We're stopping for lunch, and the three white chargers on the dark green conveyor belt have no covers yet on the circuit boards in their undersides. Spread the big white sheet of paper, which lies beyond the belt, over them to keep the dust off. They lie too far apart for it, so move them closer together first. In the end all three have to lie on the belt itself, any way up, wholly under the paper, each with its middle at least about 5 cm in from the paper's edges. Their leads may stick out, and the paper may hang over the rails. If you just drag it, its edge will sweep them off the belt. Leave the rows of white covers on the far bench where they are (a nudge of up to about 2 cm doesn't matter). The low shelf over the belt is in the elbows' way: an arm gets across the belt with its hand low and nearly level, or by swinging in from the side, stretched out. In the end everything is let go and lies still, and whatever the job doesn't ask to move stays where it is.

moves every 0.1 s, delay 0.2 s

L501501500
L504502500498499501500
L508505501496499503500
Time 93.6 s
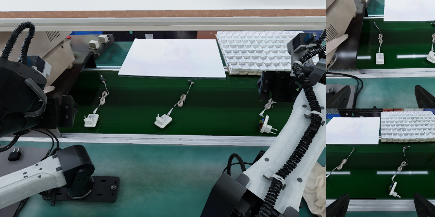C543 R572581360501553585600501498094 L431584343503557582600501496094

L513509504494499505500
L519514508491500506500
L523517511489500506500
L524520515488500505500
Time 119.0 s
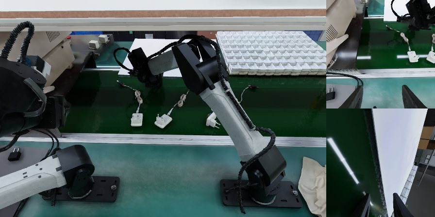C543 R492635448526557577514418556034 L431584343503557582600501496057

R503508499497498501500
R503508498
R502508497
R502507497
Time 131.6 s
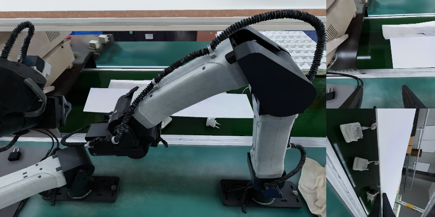C543 R489606354512546588511411545003 L431584343503557582600501496057

R523535489497503487497
R523536495498503488497
R522539497498502488497
R518532497498501489497
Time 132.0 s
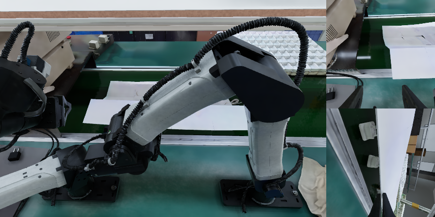C543 R490613349513548587513412547003 L431584343503557582600501496057

R515528498498501491497
R515525499499501491497
R516527499499501491497
R517525499499501490497
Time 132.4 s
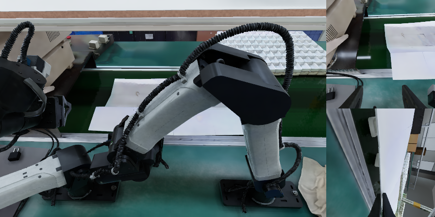C543 R490620349514548587513412547003 L431584343503557582600501496057

R517523499499501491497
R517519499499501490497
R517518500499501490497
R517519500499501490497
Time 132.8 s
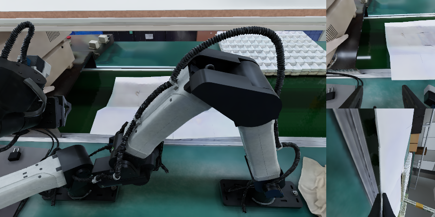C543 R490624349514548587514413546003 L431584343503557582600501496057

R518520500499501490497
R518520499498501490497
R518519499498501490497
R518519498497501490497
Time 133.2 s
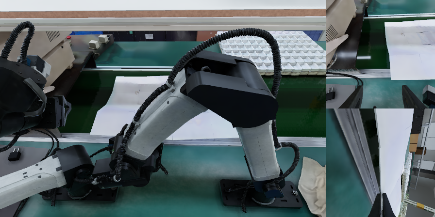C543 R490625349513547587514412545003 L431584343503557582600501496057

R518518498497501489497
R518518498496501489497
R518518498496501489497
R517517497495502490497
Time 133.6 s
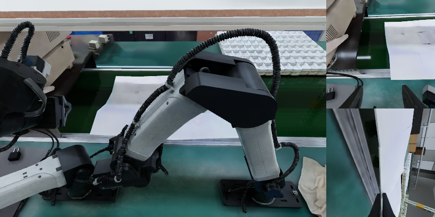C543 R490626350513545588514411544003 L431584343503557582600501496057

R514515496495502492497
R512512496494502494497
R511511495493503495497
R510510495493503496497
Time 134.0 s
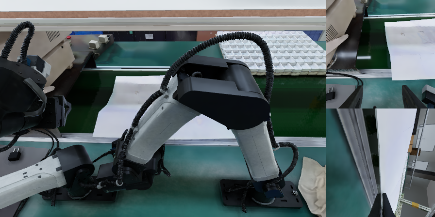C543 R492627350514542590509409541003 L431584343503557582600501496057

R510510495493503496497
R509510495493503496497
R509510495493503496497
R509509495493503497497
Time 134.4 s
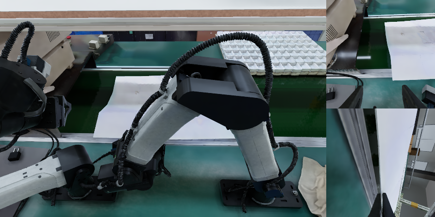C543 R492627350514542590509409541003 L431584343503557582600501496057

R508508495494503497497
R508508496494502498497
R507508496494502498497
R507507496494502498497
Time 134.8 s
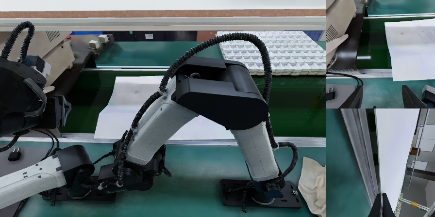C543 R492628350515543589508410542003 L431584343503557582600501496057

R504506496494502499497
R504506496495502499497
R503504497496502499497
R502502498497501499497
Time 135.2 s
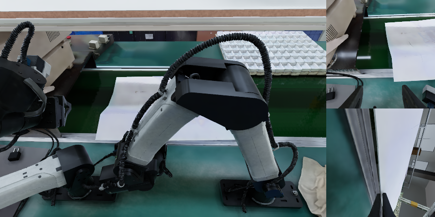C543 R494629350516545588507411544003 L431584343503557582600501496057

hold
R500498501
R499496502
R498495503
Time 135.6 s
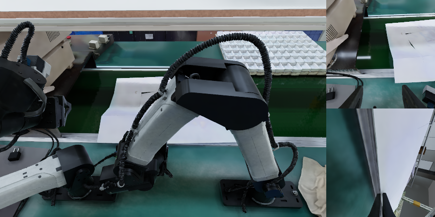C543 R495631349519549585507413549003 L431584343503557582600501496057

R498494503503499500497
R498494504504499500497
R498494504504499500497
R498494503504499500527
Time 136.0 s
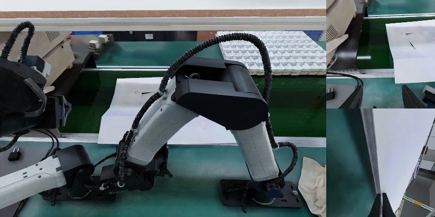C543 R495631348519550585507413549003 L431584343503557582600501496057

R498494503504499500527
R497493503504498500519
R496492503505497500500
R496492503505497500500
